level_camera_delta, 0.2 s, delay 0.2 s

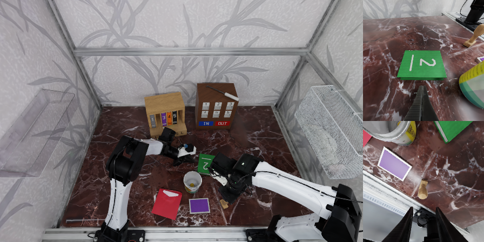R 191 772 257, -1 100 0, 77 1 64, 44. L 55 861 455, 87 48 -15, -17 0 -99, 0. Camera 889, 0 77 64, 100 0 0

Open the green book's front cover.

R500501500500500500499 L501502500500500501500
